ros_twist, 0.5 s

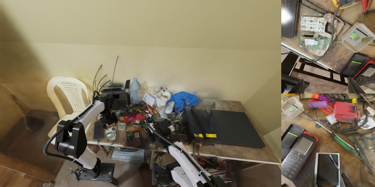R 236 -95 106, 51 45 -73, 64 -77 -2, 35. L 256 172 124, -10 -7 -99, 56 -83 0, 58. Camera -109 -62 845, 69 5 -72, 5 -100 -2

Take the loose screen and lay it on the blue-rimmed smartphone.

right_twist: {linear: {x: 0.010, y: 0.109, z: -0.002}, angular: {x: -0.01, y: 0.01, z: 0.31}}
right_gripper: {position: 0.028}
left_twist: {linear: {x: 0.011, y: -0.043, z: 0.005}, angular: {x: -0.06, y: 0.09, z: 0.33}}
left_gripper: {position: 0.058}
